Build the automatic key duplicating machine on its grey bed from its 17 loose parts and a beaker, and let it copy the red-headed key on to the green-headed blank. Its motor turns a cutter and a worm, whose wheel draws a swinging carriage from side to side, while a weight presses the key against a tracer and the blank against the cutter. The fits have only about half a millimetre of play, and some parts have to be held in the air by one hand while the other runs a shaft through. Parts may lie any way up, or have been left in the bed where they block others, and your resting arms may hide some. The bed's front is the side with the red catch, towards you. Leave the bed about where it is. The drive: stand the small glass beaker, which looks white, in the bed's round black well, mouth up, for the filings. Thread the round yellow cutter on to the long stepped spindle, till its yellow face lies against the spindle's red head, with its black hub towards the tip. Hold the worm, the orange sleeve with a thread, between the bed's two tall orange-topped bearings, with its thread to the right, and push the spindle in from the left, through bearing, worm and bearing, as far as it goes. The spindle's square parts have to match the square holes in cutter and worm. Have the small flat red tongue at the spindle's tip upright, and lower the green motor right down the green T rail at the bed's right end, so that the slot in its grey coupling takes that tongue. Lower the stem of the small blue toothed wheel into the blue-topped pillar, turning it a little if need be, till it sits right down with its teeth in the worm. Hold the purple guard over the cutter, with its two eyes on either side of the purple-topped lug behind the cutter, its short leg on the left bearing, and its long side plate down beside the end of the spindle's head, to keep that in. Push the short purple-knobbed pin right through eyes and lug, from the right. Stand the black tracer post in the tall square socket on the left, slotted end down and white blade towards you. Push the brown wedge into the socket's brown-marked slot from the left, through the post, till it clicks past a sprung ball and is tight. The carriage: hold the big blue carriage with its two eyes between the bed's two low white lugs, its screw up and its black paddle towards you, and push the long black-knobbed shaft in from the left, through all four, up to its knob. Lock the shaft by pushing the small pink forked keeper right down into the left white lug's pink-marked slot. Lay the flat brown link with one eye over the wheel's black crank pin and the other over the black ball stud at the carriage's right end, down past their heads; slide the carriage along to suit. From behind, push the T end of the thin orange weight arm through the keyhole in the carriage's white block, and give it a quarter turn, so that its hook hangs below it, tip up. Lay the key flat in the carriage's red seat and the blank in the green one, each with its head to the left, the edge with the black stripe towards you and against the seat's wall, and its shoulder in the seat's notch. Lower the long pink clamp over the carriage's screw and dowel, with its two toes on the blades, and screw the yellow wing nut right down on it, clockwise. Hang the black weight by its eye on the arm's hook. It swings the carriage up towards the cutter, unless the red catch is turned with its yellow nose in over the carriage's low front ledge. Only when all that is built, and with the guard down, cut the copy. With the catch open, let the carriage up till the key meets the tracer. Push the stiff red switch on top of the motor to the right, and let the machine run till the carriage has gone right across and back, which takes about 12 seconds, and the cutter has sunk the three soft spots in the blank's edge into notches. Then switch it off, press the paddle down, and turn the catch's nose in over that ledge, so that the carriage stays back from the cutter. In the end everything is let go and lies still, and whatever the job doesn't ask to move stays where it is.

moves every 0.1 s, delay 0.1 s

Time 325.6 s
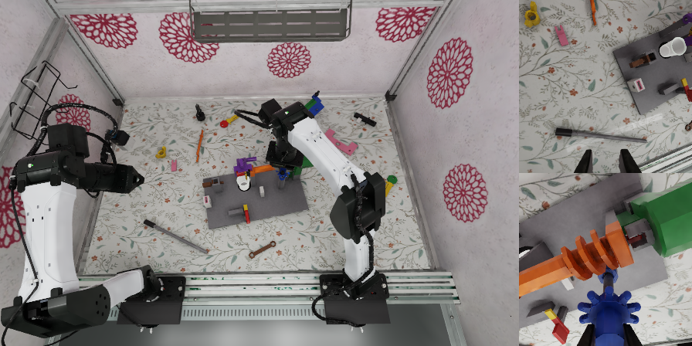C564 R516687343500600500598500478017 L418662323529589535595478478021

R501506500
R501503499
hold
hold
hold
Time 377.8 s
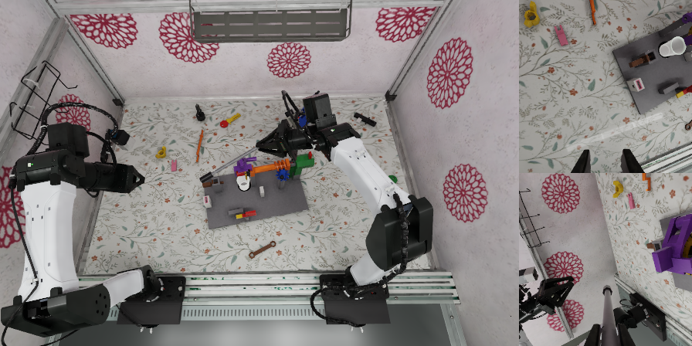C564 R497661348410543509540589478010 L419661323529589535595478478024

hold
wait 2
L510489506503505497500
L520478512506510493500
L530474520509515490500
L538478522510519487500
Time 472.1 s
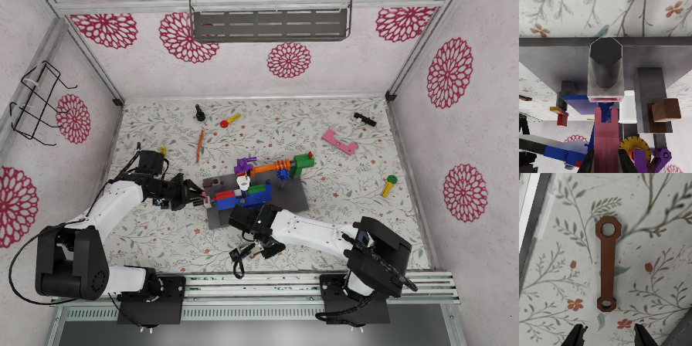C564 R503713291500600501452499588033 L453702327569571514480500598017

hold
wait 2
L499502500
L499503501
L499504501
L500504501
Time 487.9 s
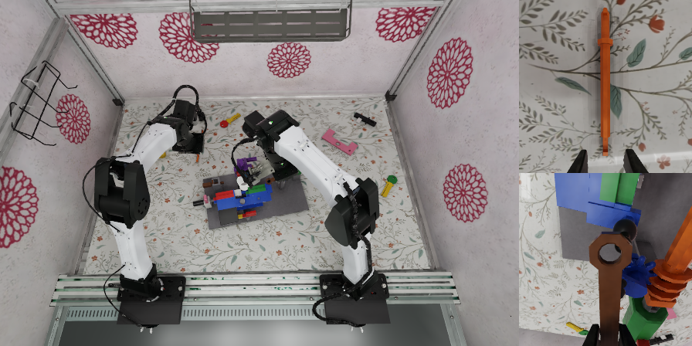C564 R517684337521598507466501594011 L438712377501595531600500495027

R500495508
R500495507
R500495507
R501496505
R502498503
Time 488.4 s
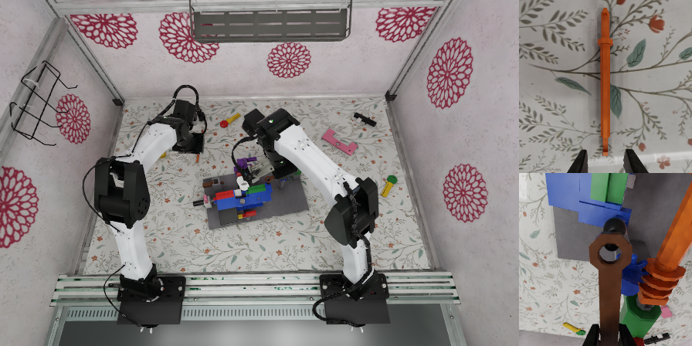C564 R517683339520598508466499594011 L438712377501595531600500495027

hold
hold
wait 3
R499503498500499498490
R498507498501499496490
R498509498501499496490
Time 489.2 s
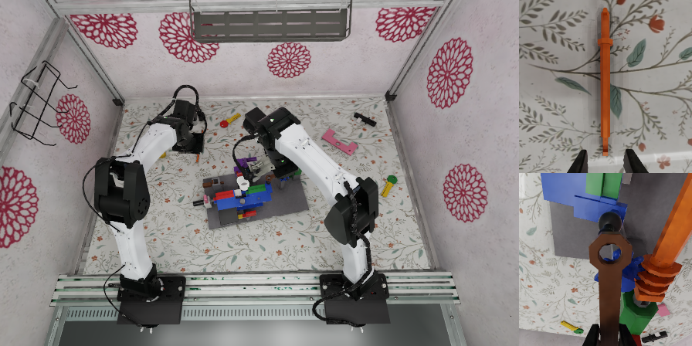C564 R518683340521597509465499594011 L438712377501595531600500495027

R499510498500500496490
R498511497500501497490
R498511497500502498490
R497512496500502498490
R497513496500503498490
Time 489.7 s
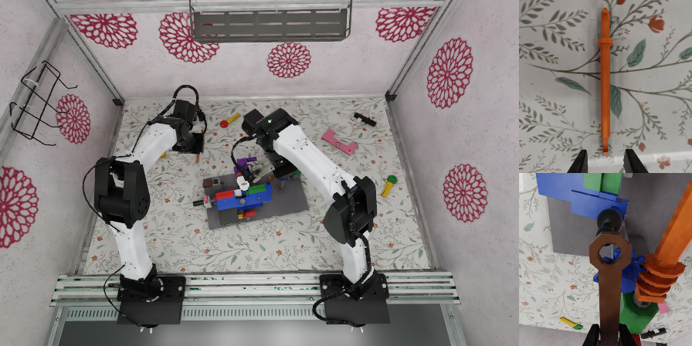C564 R518684340524597510465499594011 L438712377501595531600500495027

R494513495499503500490
R491514494498503501490
R489514494498504502490
R487514494498504503490
R487514494498504503490
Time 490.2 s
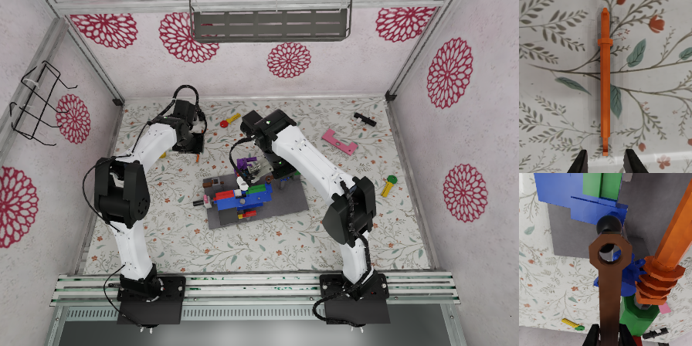C564 R517684340524597509466499594011 L438712377501595531600500495027

R486512494498504504490
R484512494498504505490
R481513493497504506490
R479513494497504507490
R476513493497503508490
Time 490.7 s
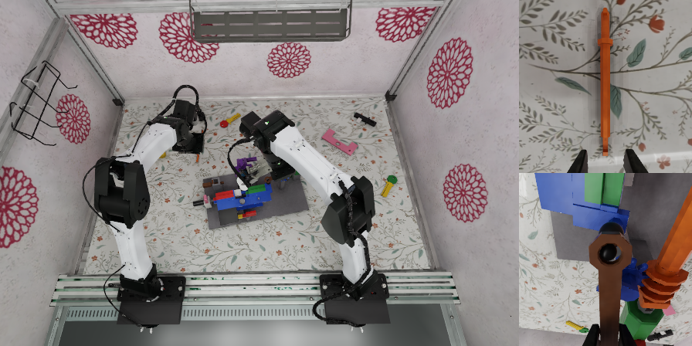C564 R517685339524597508469499595011 L438712377501595531600500495027

R475513493497503508490
R473514493497502508490
R474514494497502508490
R476514495497502508490
R477514495497501507490
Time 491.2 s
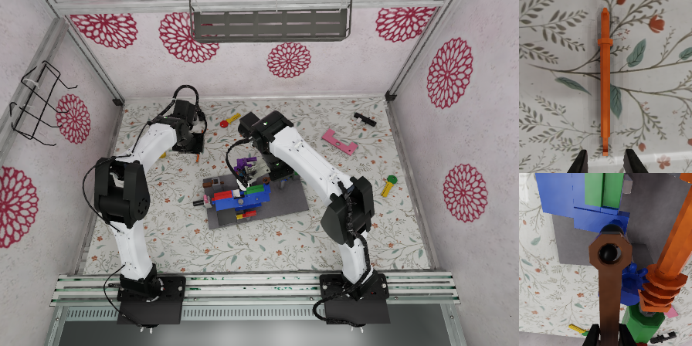C564 R515685338522597508471499596011 L438712377501595531600500495027

R478513495497501507490
R478513496497501507490
R478513496497501507490
R480513496497501506490
R482513496497500505490
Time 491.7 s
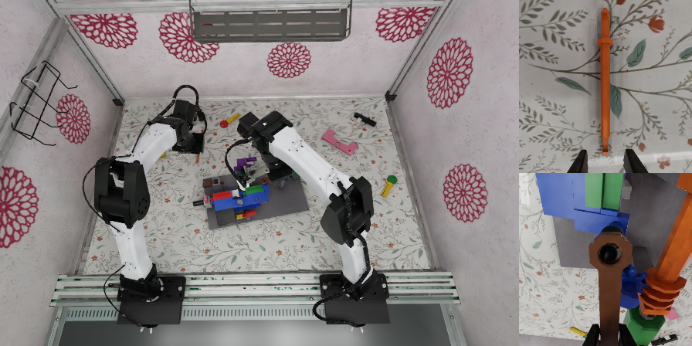C564 R514685338521598507472499596011 L438712377501595531600500495027

R484512496497500505490
R486512496497500504490
R487512496497500504490
R487512497497500504490
R488512497497500503490
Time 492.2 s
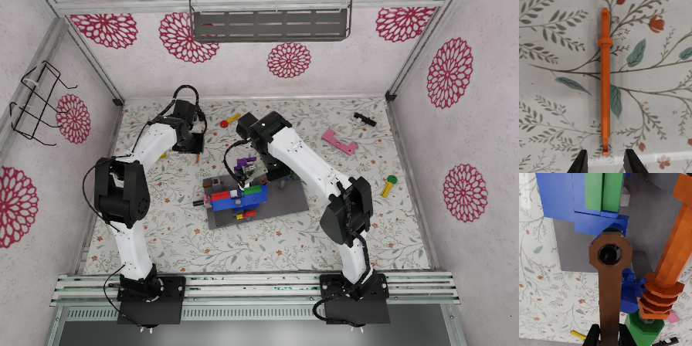C564 R513685338519598507472499596011 L438712377501595531600500495027

R489512497498500503490
R489512497498500503490
R489512497498500503490
R489512497497500503490
R490512497497500502490
R491511497498500502490
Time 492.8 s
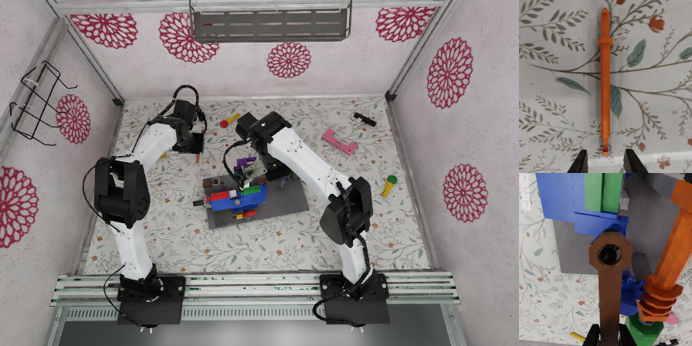C564 R512685337518598507472499596011 L438712377501595531600500495027

R491511497498500502490
R491511497498500502490
R491511497498500502490
R491511497498500502490
R492511497497500502490
R492511497497500502490
R492511497497500502490
R493511497497500502490
R494511498
R499508499
R502507499
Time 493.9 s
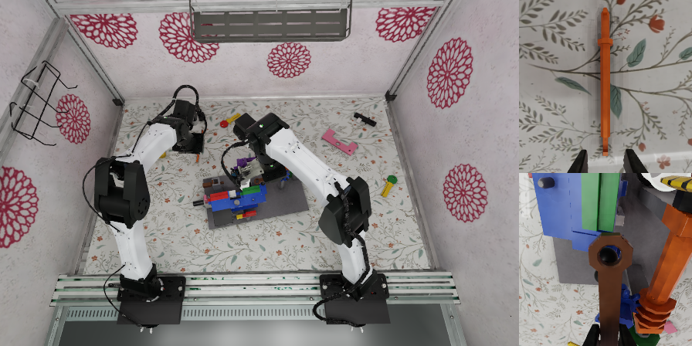C564 R509686337514599506472498596011 L438712377501595531600500495027

R503507499
R503507499
R503507499
R503507499
R503507499
R503507499
R503507499
R503507499
R502507499498500501490
R502507500497501503490
R503507500496501505490
R503506499496501506490
R505504499496500505490
R506503500497500504490
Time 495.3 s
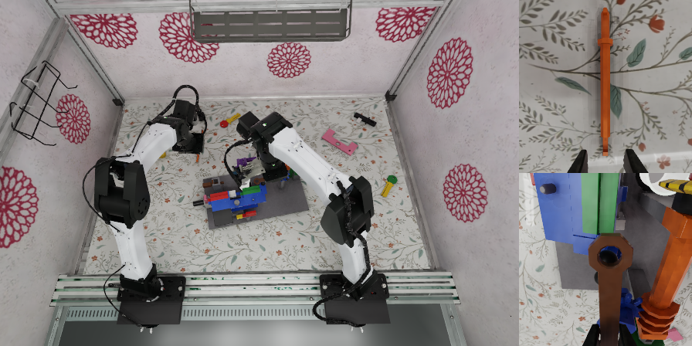C564 R509687337510599503474499597011 L438712377501595531600500495027

R506502500498499503490
R506502500
R506501500
R506501500
R506501500
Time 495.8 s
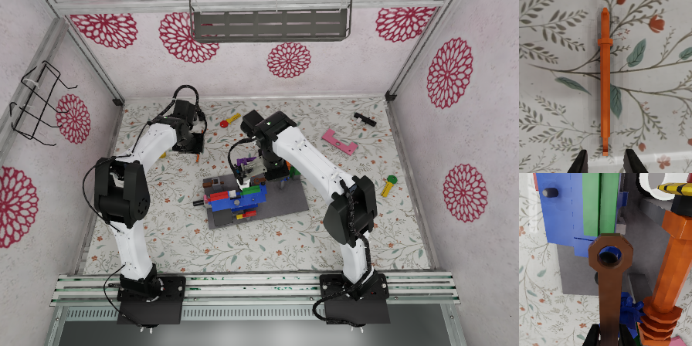C564 R509687337506600501474500597011 L438712377501595531600500495027

R506501500
R506501500
R506501500
R506501500
R506501500
R506501500
R506501500
R506501500
R506502501
R506503503501499499490
R506504503
R506506502
R506507503
R506509503501501499490
R506510503
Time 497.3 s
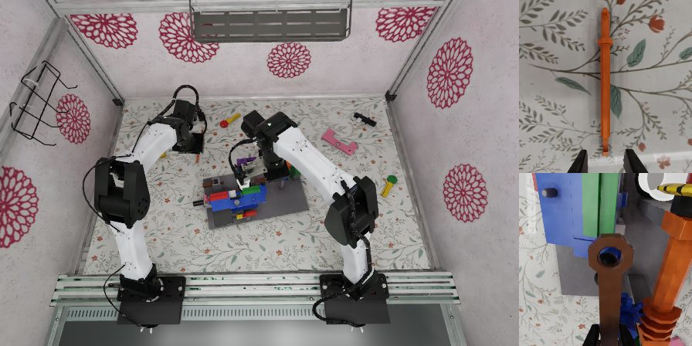C564 R509688337505600502474500597011 L438712377501595531600500495027

R506511503
R506513503500502497490
R506514503500502497490
R506515503499502497490
R507516502499502497490
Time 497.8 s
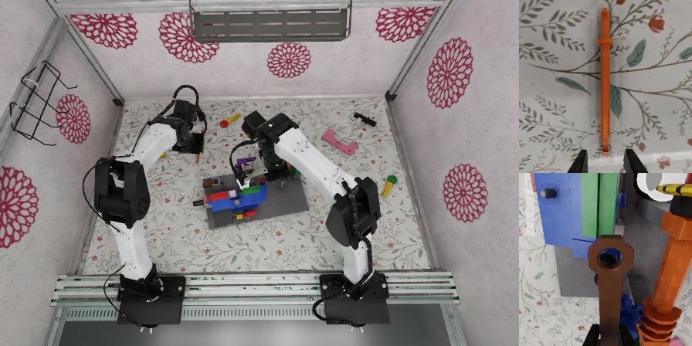C564 R509688337504600503474499597011 L438712377501595531600500495027

R506515502499502497490
R506515502499502497490
R506514502499502497490
R507514502499502497490
R506514502499502496490
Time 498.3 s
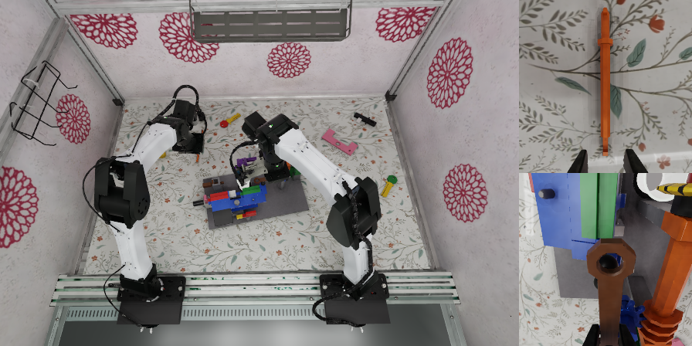C564 R509688337504600503474498597011 L438712377501595531600500495027

R506514502499502496490
R506514502498502496490
R506514502498502496490
R506514502498501496490
R506514502498501496490
R507514502498501496490
R507514502499502496490
R506514502498501496490
R507512501499501494490
R508510499499500493490
R508508499499500492490
R508506500499500491490
R507504501500499490490
R507503500500499490490
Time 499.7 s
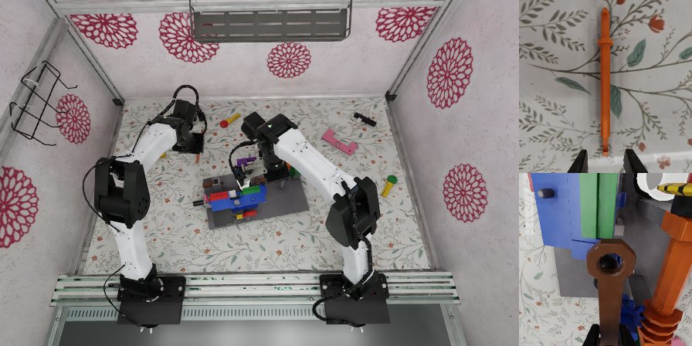C564 R509688337505600503474499597011 L438712377501595531600500495027

R507502500501499490490
R507500500501499491490
R506501501501499493490
R503501502501500494490
R502503502501500496490
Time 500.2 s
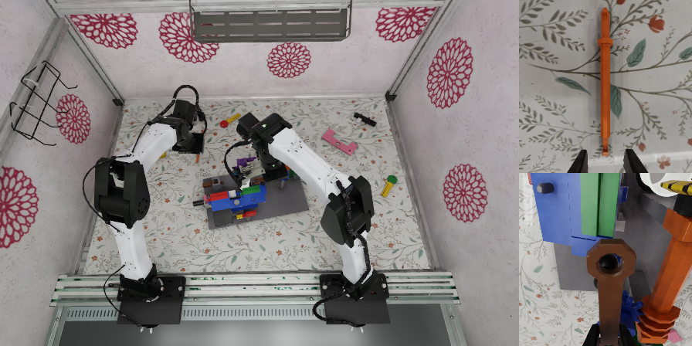C564 R509688337511599504473499596011 L438712377501595531600500495027

R501504502502500496490
R503506502502500497490
R505507501501501497490
R506508501500502497490
R506509502500502497490
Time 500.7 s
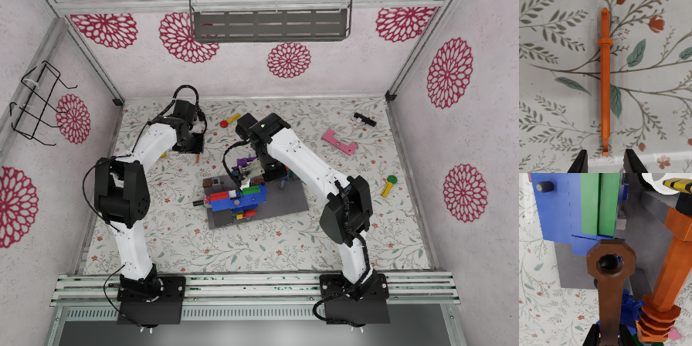C564 R509688337512599504473500596011 L438712377501595531600500495027

R504511502500502497490
R501512501500502497490
R502513500500502497490
R502514500500502497490
R504515501500502497490
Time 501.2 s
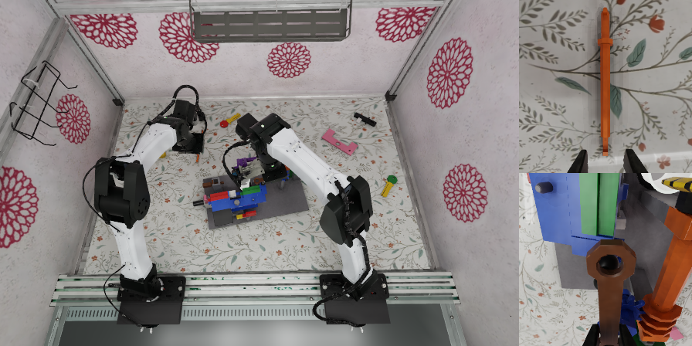C564 R509688337512599504474499597011 L438712377501595531600500495027

R506516502500501497490
R506515502500501497490
R506514502499501497490
R506514502499501496490
R506514502499501496490
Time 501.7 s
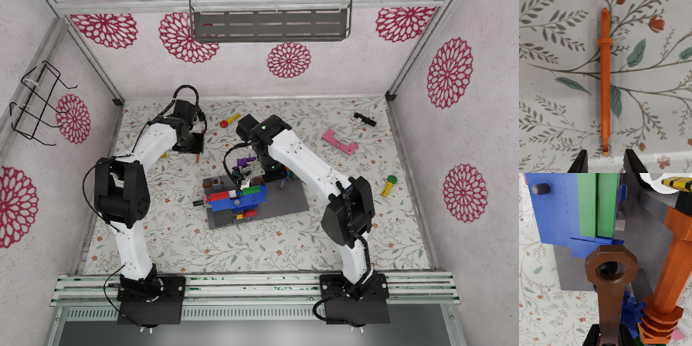C564 R509689337511599505475498597011 L438712377501595531600500495027

R506514502499501496490
R506514502499501496490
R506514502499501496490
R506514502499501496490
R506514502499501496490
R506514502499501496490
R506514502499501496490
R506514502499501496490
R506514502499501496490
R507512501499500494490
R508511500499500493490
R508509501499499492490
R508507501500499491490
R507506502500499491490
R507504502500499491490
R508503501500499491490
R508501501501499491490
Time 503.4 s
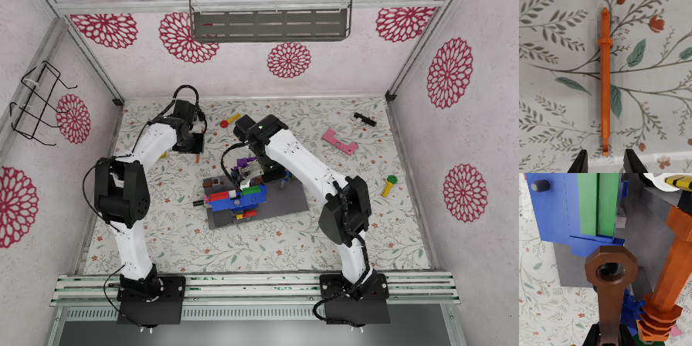C564 R509688337515599505473499596011 L438712377501595531600500495027

R506501502501499492490
R505501503501499494490
R503502503501500495490
R502504504502500496490
R501505503502500496490
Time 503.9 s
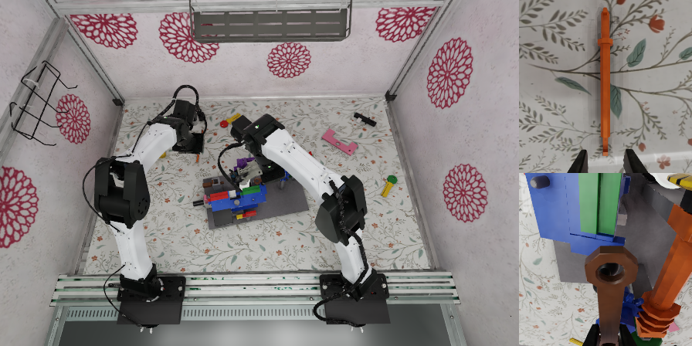C564 R509688337519598506472500596011 L438712377501595531600500495027

R500506501501500497490
R502507501
R505508501
R506508501500501497490
R507509502500501497490
